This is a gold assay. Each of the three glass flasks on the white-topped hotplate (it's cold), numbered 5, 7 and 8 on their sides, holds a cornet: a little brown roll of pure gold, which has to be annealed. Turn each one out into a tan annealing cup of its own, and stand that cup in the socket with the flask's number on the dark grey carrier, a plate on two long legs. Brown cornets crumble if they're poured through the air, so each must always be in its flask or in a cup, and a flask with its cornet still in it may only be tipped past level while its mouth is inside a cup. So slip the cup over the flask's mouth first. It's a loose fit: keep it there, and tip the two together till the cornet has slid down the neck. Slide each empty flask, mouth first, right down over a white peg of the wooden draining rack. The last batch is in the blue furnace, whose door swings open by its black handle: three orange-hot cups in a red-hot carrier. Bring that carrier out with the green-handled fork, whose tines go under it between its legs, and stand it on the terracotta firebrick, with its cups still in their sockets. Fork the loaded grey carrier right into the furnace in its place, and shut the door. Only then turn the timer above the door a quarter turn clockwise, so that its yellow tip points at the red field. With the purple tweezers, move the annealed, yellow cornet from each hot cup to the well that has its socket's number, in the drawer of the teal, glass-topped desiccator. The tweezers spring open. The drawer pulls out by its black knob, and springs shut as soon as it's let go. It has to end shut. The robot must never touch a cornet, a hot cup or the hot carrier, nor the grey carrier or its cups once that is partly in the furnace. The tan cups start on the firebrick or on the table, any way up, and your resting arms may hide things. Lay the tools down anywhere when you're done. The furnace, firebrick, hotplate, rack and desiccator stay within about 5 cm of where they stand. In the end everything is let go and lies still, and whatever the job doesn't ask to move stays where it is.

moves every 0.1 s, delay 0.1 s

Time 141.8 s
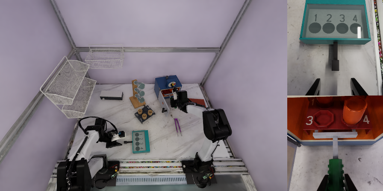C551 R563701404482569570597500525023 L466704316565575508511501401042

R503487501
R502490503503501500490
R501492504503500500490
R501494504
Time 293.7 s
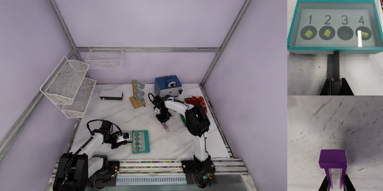C551 R541715355508599485585502553020 L473712316569572508510501401014

R516505481489502492500
R514503482490501493500
R514501483491501494500
R514501483491501494500
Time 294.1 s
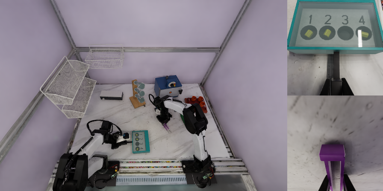C551 R543718354511597479586501552020 L473712316569572508511501401014

R514500483491501494500
R514501482491501494500
R514501482491501494500
R513500483491501494500
R513500483491501494500
R510498485493501495500
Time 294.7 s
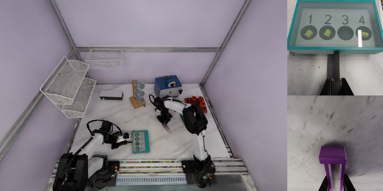C551 R544719354512597477586501551020 L473712316569572508511501401014

R508498488494500496500
R506498491496500497500
R504498494497500498500
R503498495498500498500
